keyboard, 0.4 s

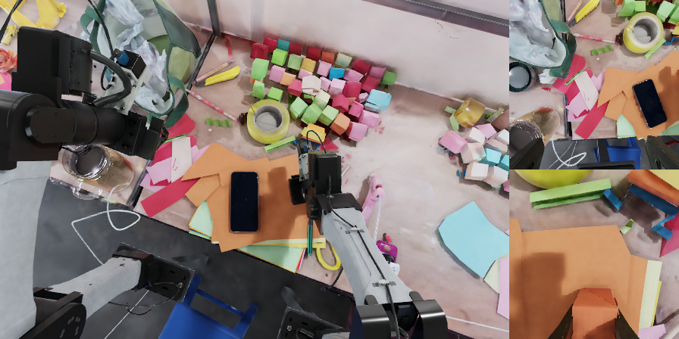R 132 728 175, -9 90 44, 98 0 19, 31. L -205 464 213, 17 91 38, 93 -2 -37, 92. Camera 768, 0 96 27, 100 0 0

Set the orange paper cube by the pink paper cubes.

R> d1 r51 w6 x1
